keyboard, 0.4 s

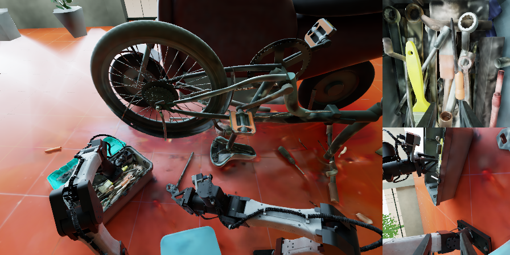R -68 677 261, -85 44 30, 42 90 -13, 32. L -373 781 416, 11 98 16, 79 1 -62, 29. Camera 887, -1 72 69, 100 2 0

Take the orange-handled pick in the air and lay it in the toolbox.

R> x1 L> a37 r44 s22 i3 l3
